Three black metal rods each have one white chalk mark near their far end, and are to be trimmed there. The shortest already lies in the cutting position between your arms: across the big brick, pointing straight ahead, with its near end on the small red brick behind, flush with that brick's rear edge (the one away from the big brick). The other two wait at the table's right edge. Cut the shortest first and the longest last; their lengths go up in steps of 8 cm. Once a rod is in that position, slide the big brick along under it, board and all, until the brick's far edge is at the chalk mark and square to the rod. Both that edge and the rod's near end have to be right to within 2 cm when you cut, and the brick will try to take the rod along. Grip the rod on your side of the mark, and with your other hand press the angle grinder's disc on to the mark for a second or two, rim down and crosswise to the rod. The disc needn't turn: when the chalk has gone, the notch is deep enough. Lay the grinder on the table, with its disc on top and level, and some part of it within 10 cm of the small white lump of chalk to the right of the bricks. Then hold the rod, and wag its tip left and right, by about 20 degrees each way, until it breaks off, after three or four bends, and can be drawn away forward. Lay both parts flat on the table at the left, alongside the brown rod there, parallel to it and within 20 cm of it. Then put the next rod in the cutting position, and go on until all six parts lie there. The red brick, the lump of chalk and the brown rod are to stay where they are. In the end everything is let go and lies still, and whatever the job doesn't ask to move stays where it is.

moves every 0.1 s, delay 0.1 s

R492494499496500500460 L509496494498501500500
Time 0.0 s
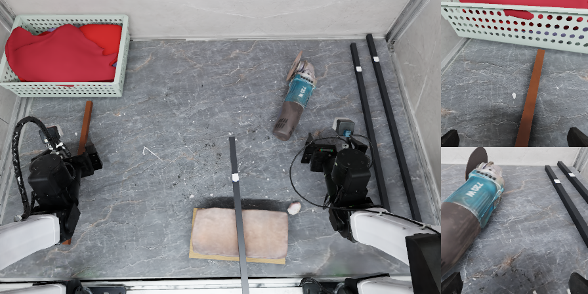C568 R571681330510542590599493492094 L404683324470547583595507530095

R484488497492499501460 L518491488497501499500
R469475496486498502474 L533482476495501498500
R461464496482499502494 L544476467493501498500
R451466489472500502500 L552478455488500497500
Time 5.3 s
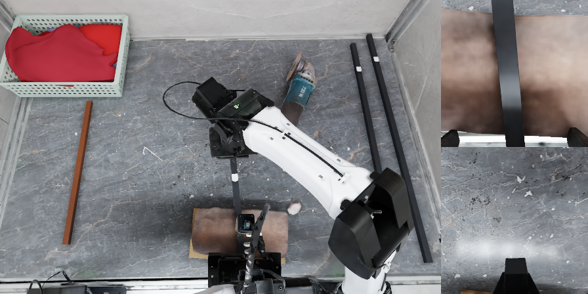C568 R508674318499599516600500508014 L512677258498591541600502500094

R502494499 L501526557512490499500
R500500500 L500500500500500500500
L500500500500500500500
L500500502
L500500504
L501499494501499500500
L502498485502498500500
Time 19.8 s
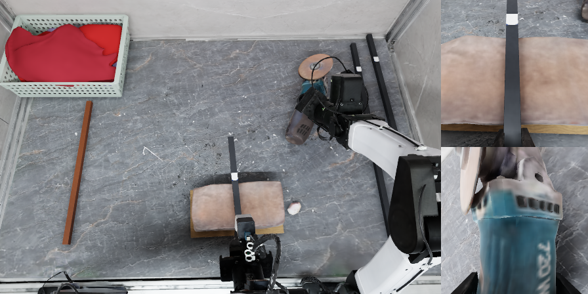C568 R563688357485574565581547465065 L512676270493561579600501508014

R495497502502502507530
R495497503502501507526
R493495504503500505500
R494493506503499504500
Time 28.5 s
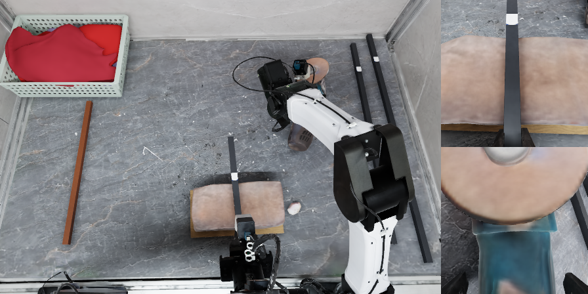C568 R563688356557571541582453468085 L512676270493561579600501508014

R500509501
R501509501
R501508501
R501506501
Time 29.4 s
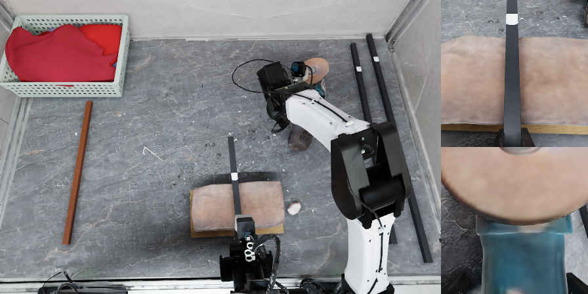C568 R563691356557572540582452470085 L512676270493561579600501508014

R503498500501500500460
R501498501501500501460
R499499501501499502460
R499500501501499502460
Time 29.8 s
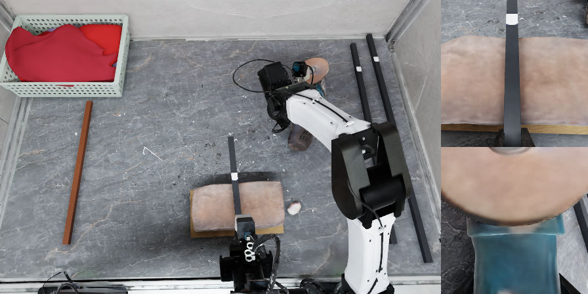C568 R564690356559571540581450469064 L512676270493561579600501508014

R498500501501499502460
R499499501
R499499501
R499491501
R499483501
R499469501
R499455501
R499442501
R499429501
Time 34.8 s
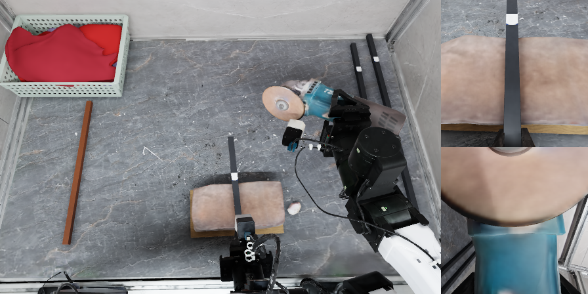C568 R558638328492526596487404525064 L512676270493561579600501508014

R428454472529439482490
R419461469528446487490
R412467465526452492490
R414471469524461498490
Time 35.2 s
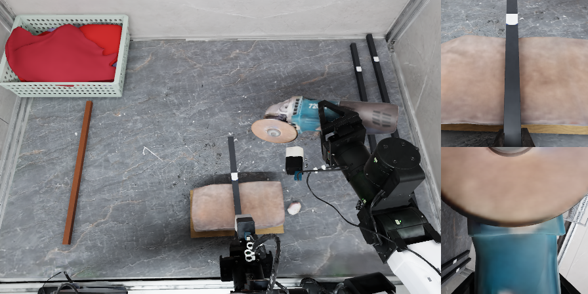C568 R549639321468527591465408515064 L512676270493561579600501508014

R420471475522467503490
R443464487522475506490
R461455496523480509490
R471448502524483511490
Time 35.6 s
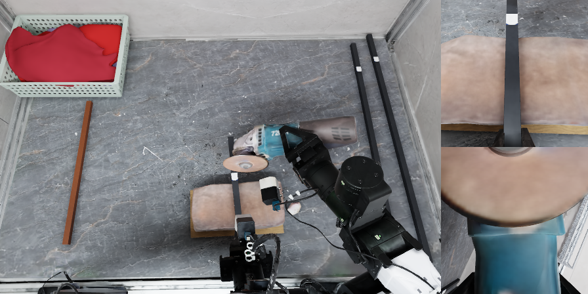C568 R535646314456531584457410511064 L512676270493561579600501508014

R471446502524483512490
R468445500524480512490
R464446499524478512490
R464446499523478513490
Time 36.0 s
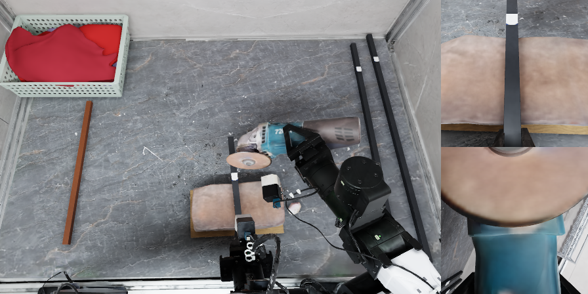C568 R537646315460531586456411512064 L512676270493561579600501508014

R465445498523479513490
R468443496523480513490
R471441495524481513490
R474442495523483512490
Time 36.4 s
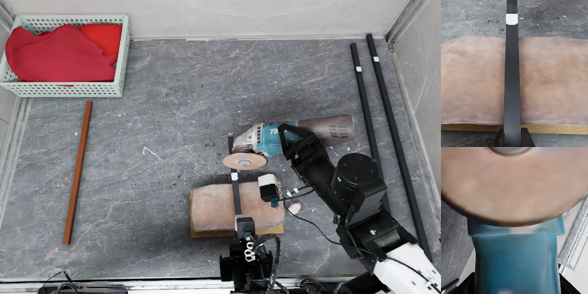C568 R534646316454530584457410508064 L512676270493561579600501508014

R477446496522485511490
R480449497520488510490
R483451498520490510490
R487451500520492510490
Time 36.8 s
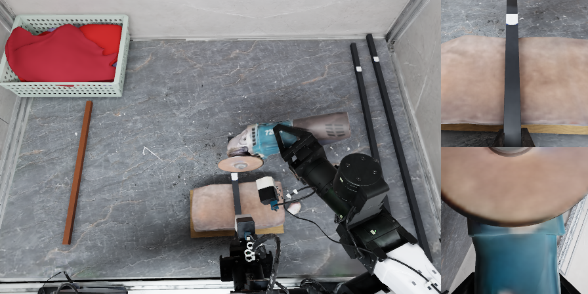C568 R531644314447527580459409504064 L512676270493561579600501508014

R489452501520494510490
R492452503520496509490
R494453504519498509490
R497455506519500508490
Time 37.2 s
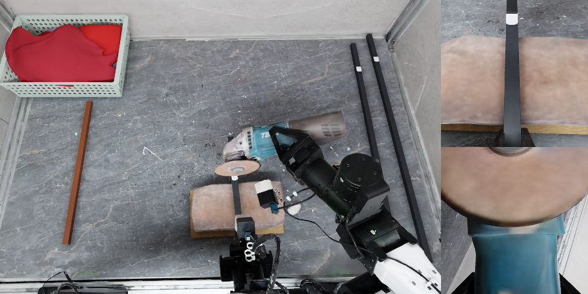C568 R529643313443526578460408502064 L512676270493561579600501508014

R498455506519500508490
R499455507519501508490
R499460507519501508490
R498464507519501508490
R499469508519501508490
R499475508518501508490
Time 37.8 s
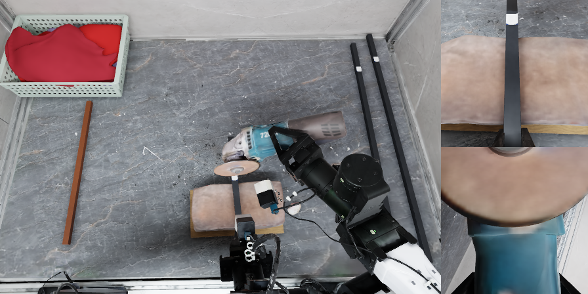C568 R529643313442524578461408500064 L512676270493561579600501508014

R500479507517501507490
R499479506517501507490
R500477506518501508490
R499474506519501508490
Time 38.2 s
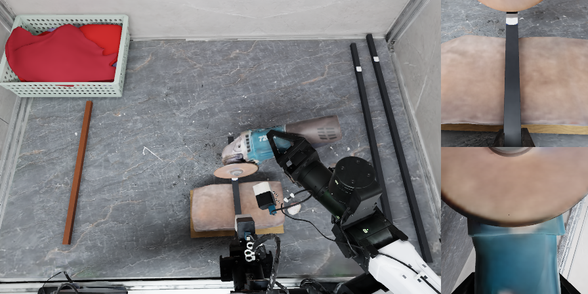C568 R529650313442526577460408502064 L512676270493561579600501508014

R499472506520500508490
R499472506520501508490
R499473506519501508490
R500477506518501507490
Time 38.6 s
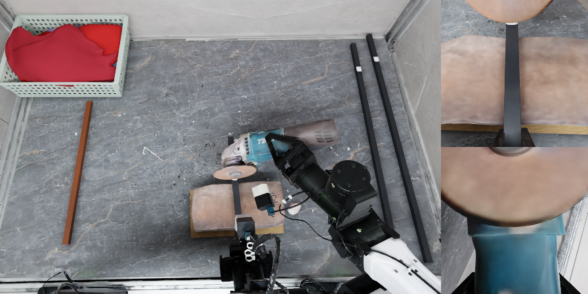C568 R528652314441523578462407499064 L512676270493561579600501508014

R502477505517501506490
R502476504516502506490
R503476504515502505490
R503476504514502505490
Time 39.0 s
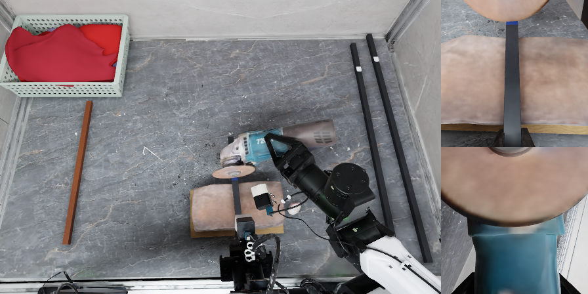C568 R528652314440520578464407497064 L512676270493561579600501508014

R503476504514502504490
R503476504514502504490
R502475504514502504490
R502475504513502504490
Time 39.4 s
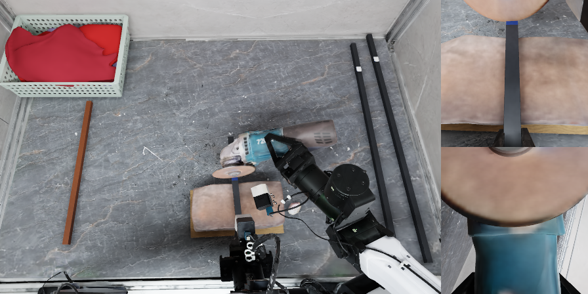C568 R528652314440519578465407496064 L512676270493561579600501508014

R502475504513502504490
R501475504513502503490
R501475504512502503490
R501474504512502503490
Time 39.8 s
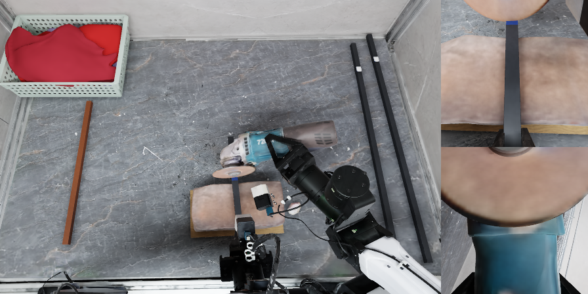C568 R528652314440518578465406495064 L512676270493561579600501508014

R501474504512502503490
R501474504512502503490
R501475505512502503490
R502474505512502503490
R502463505512502503490
R502451505512502503490
R507441505509505507490
R511432505507508511490
R512434505503514521490 L499499500500500500537
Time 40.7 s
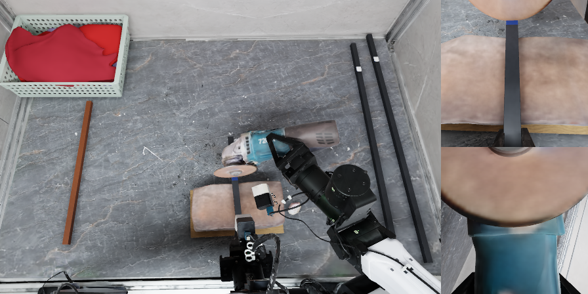C568 R531652314445523580461408501064 L512676270493561579600501508014

R510436505501518531490 L499497500500500499537
R509439505499521539490 L499496501502500500528
R507438506500523544490 L497492504505501501500
R510438508501525547490 L496481509502501502500
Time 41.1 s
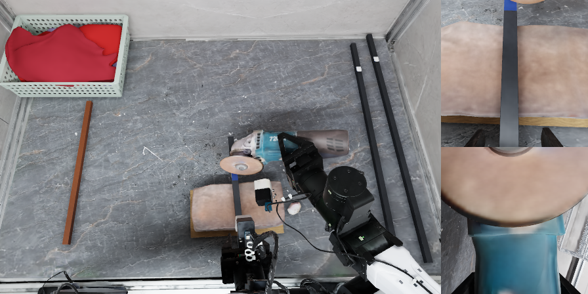C568 R536656313462534586473407525064 L513678268494566575600499509050

R513437510502528548490 L495471514498501501500
R516437512503531550490 L494464532491501501500
R515437513503531551490 L491459550485500500500
R512439513504531551490 L487467569480501501500
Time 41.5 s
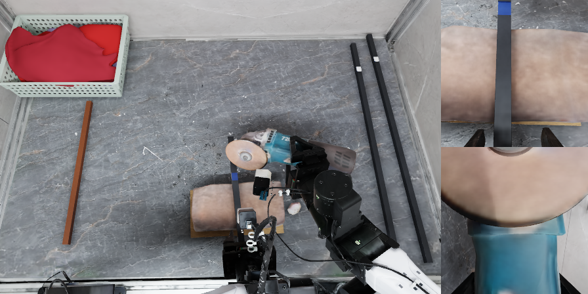C568 R542660313482542589504410543064 L514673275496575566599497510050

R511443513503531551490 L486479576477503503500
R505444513507523542490 L489490550483506505500
R499447512511515533490 L493497522491507505500
R495450512513509525490 L496507497496508508500
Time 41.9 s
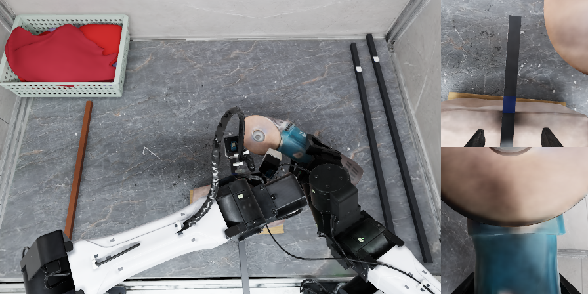C568 R547658313495545589537418544064 L511665297499586551599493514050

R493451512513505521490 L495510492499506509500
R491450512514504519490 L493507498501503508500
R491448513515503518490 L491507501502501508500
R490447514516503517490 L491505502503500507500
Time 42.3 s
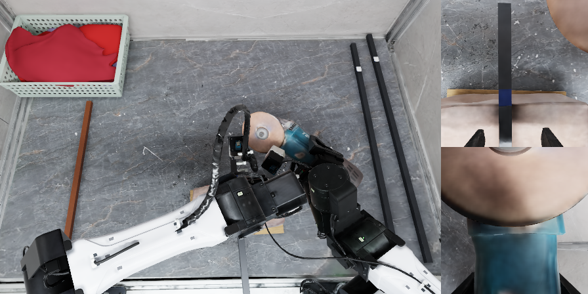C568 R547658313496547588542421544064 L511667294499588547600496508050

R491451513516502515490 L493502503503500505500
R493459511514501512490 L495500503504499503500
R495470508512501509490 L496499503503499502500
R496477507511500507490 L498499502
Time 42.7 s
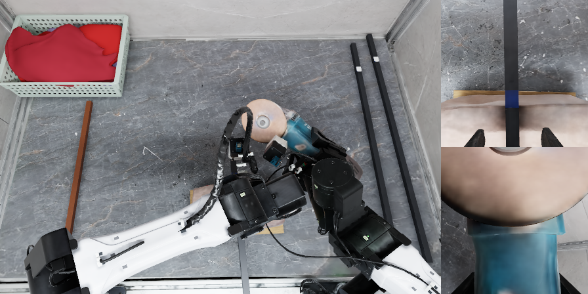C568 R546651315494542591549422539064 L510668294496587549600501508050

R496479507510500506490 L499499501
R496479507510500505490
R496479507510500505490
R496480507510500505490
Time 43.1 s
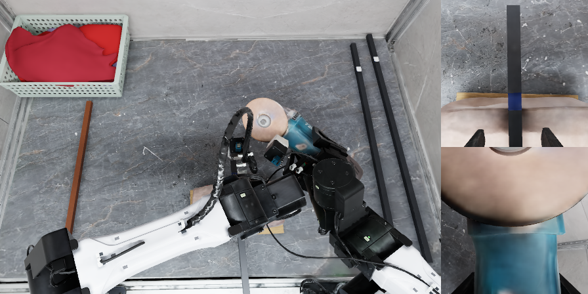C568 R546650315494541591550422539064 L509667294495587550600501508050

R495480507510500505490
R495480507510499505490
R495481507510499505490
R501486507504507514490
R507492508498514522490
R512497508493521529490
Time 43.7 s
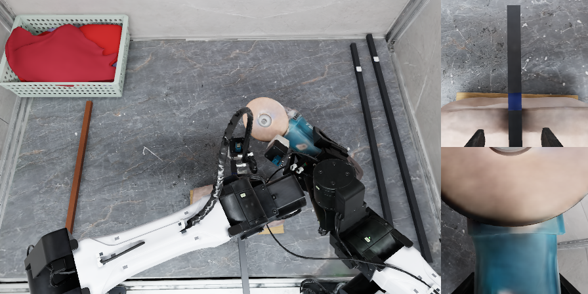C568 R547652314495544590554426539064 L509667294495587550600501508050

R515498510490526533490
R516499512489529535490
R516503511488529535490
R514508509487528535490
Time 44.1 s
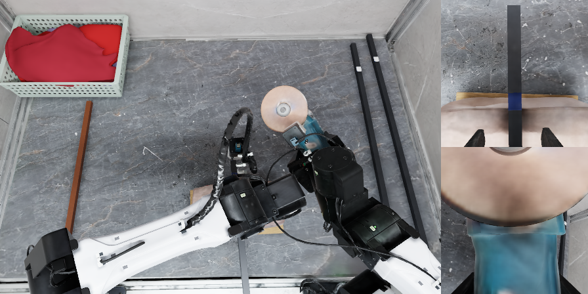C568 R553653314505557582581449530064 L509667294495587550600501508050

R511514507485527535490
R509518506483526534490
R507521505482525534490
R508530506484521530490 L500500510496500499500
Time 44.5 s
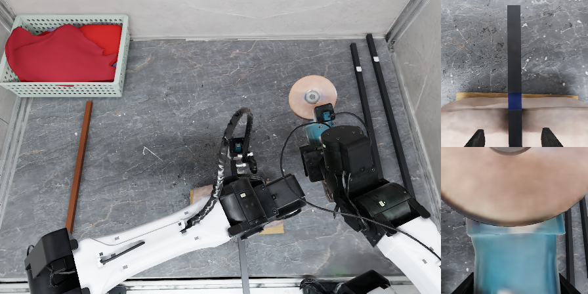C568 R559657315508571570597480509064 L509667294495587550600501508050

R510539506486517526490 L499499519493500499500
R510555506490508516490 L500498536487501498500
R509568507493500509490 L498497551482500497500
R504569506496495504490 L497501555478501497500
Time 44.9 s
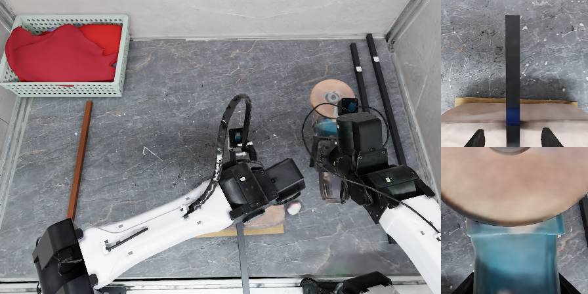C568 R565667317507579561600497493064 L509667304495590543599500511050

R501563506496493502490 L496508551475503498500
R496543507499492502490 L496519527480506499500
R493526511504493503490 L497527506486507500500
R492516512506495503490 L495520491490506501500
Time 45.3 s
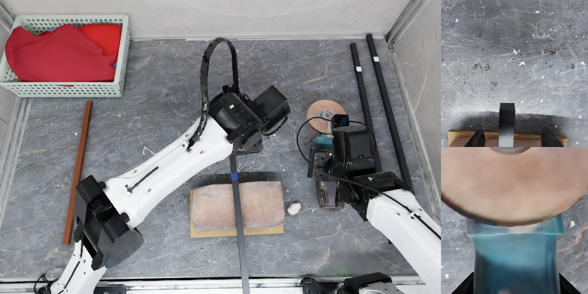C568 R567683316506583556600496495064 L507672320496596527599501513050

R493517509504495503490 L503507491495505499500
R495521503501496503490 L507497497498504497500
R496526498498496502490 L506496498499503497500
R496527494497496502490 L506496499499502497500
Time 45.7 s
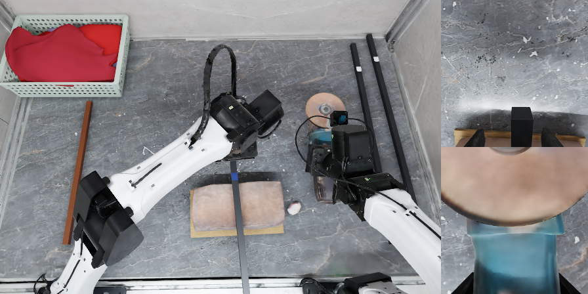C568 R566682320504579561600498496064 L506675318495597523599503511050

R496527494497496502490 L505496499499502497500
R495525496498496502490 L505496500500502497500
R495523497498496502490 L504496501
R495522498499496502490 L503496501
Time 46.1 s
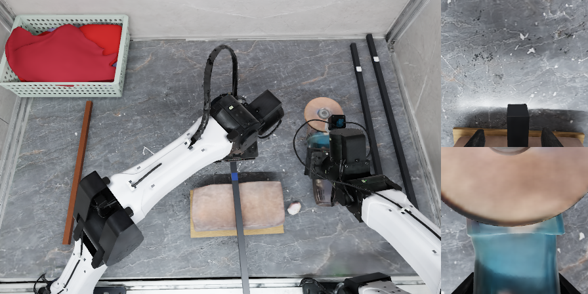C568 R566686319505580560600497496064 L507675317496598521600502509050

R496521497499496502490 L502496502
R496520496498496502490 L501496502
R496519495498496502490 L501496501
R495518495498496502490 L500497501
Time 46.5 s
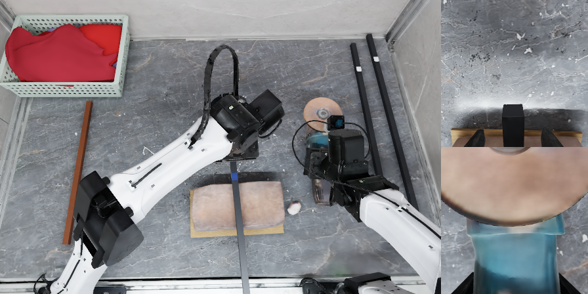C568 R566687320505579561600498496064 L507675318497598522600501508050

R495517495498496502490 L499497501
R496517495497496502490 L499497500
R496515495497496502490 L499497500
R497509498499497502490 L499497500
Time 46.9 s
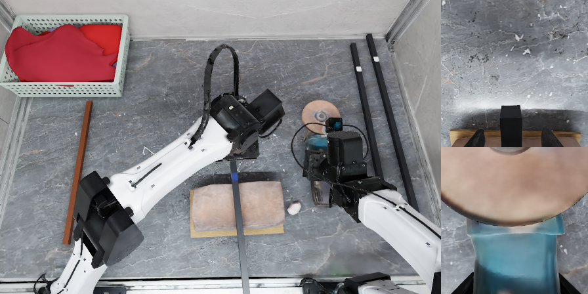C568 R566691318503582558600498498064 L508675318498598522600500508050

R498501503 L499497500
R498501503 L499497500
R497501503 L499497500
R497501503 L499498500
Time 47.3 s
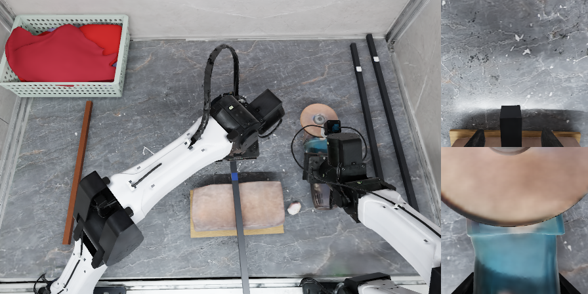C568 R566691318502582558600498499064 L508675318498598522600500508050

R498500503 L499498500
R498501503 L499499500
R498501503 L499500499
R497501503
R497500503
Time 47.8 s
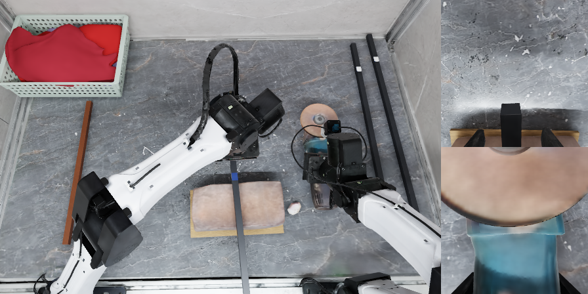C568 R566691318502582558600498499064 L508674318498597522600500508050

R497501503
R498501503
R498500503
R498501503
R497500503
R497501503
R497501503
R498501503
R498501503502500501530 L499500500
R497501503502500501530 L498500500
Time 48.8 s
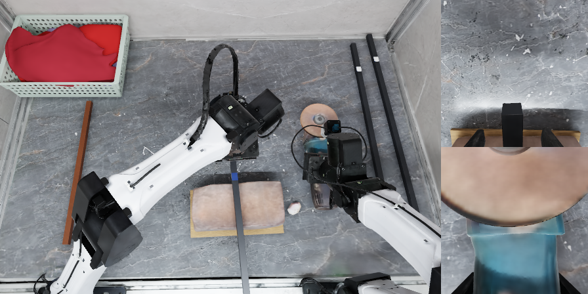C568 R566691318502581558600498499067 L507675318498598522600500508050

R498501502502500501527 L499500500500500500460
R501520482490500500500 L500500501500500500460
R504535470482500499500 L500500502500500500469
R503538468481500498500 L499500502500500500487
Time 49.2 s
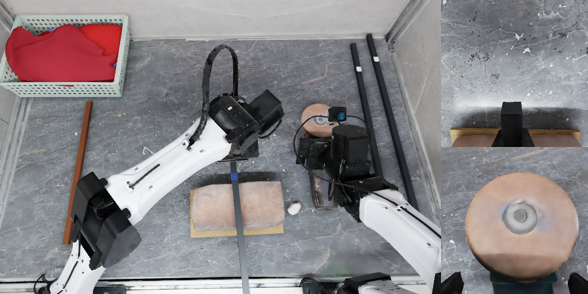C568 R564681327500569572600501499093 L508675317498598522600500508014

R502537468481499498500 L499500502500500500488
R502535469482499498500 L499500502500500500488
R503516470485500499500
R501496473488500499500
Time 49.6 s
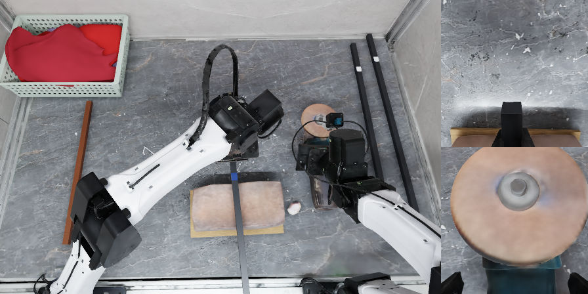C568 R565688322501576565600500499093 L508675317498598522600500508014

R500468470492500500500
R499445470495500500500
R488432462495500500500
R478435452493499500500
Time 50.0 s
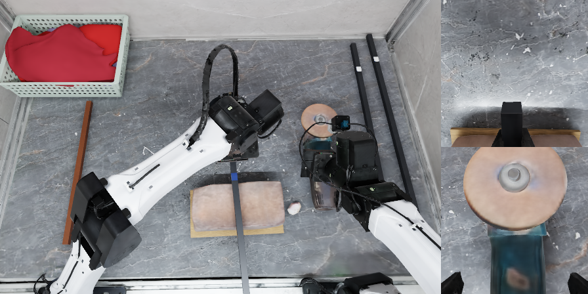C568 R564672316500576566600501500093 L508675317498598522600500508014

R462461437489499499466
R454484429487500497466
R450499427487502496481
R454500432490506495500
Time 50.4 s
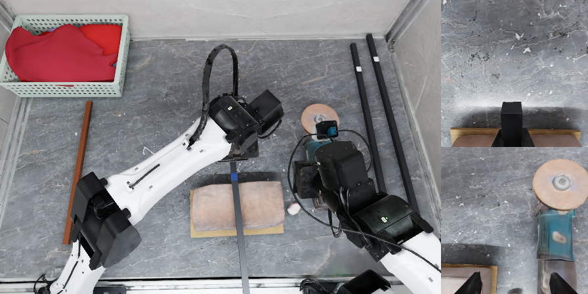C568 R543662298489579560599503513060 L508675317498598522600500508014

R457493440495509496500
R458490446498511496500
R459493449500511496500
R460496452501511496500
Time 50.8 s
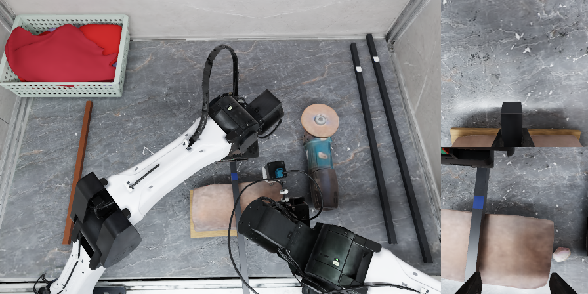C568 R520661277487583554598503518060 L508675317498598522600500508014

R475518466502511496500
R488536479503511496500
R505541494504510496500
R510539501505507497500
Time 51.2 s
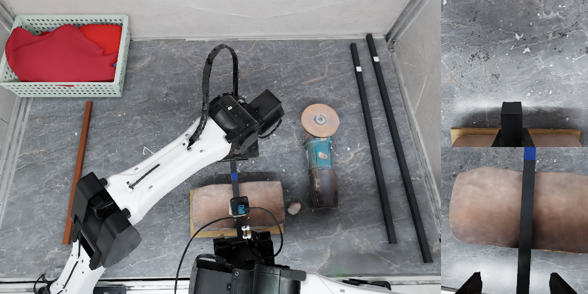C568 R510671266492585553599501512060 L508674317498598522600500508014

R509520504505504498500
R507506505505503499500
R506497505505502498500
R509497504505502495500
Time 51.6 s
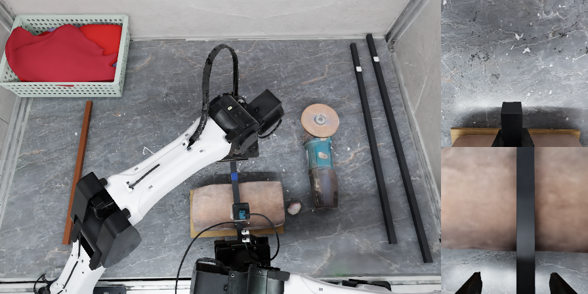C568 R509677266491584553599505509060 L508674317498598522600500508014

R512498504504501494500
R513498503504501493500
R513498502503501493500
R512499501502500494500
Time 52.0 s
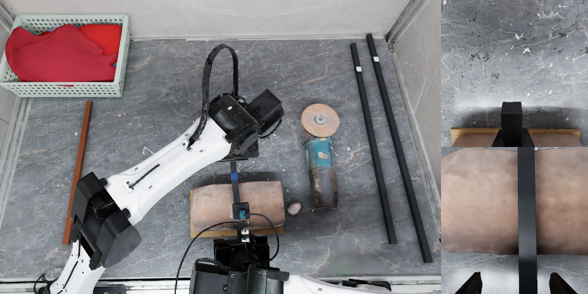C568 R510677267492583556600503509060 L508674317498598522600500508014

R508499501501500496500
R504500500
R502500500
hold
